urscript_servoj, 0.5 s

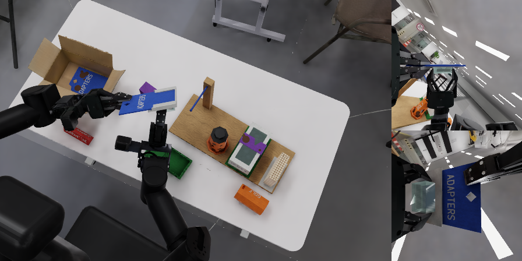R joints -30 -21 70 -82 36 29 -69, 499 -27 306, 69 18 70, -60 -40 70, 68. L joints -24 44 -46 -81 -2 -46 0, 467 80 286, 50 -84 21, -51 -48 -71, 4. Camera 188 -314 1340, 27 15 -95, 49 -87 0
servoj([-0.5315, -0.3656, 1.2212, -1.4282, 0.6254, 0.5053, -1.2060]) # right
rq_move(92) # right
servoj([-0.4135, 0.7597, -0.8078, -1.4140, -0.0377, -0.8018, -0.0068]) # left
rq_move(245) # left

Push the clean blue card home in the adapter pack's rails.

servoj([-0.5326, -0.3668, 1.2220, -1.4274, 0.6238, 0.5000, -1.2072]) # right
rq_move(188) # right
servoj([-0.4177, 0.7543, -0.8094, -1.4122, -0.0394, -0.7978, -0.0084]) # left
rq_move(148) # left
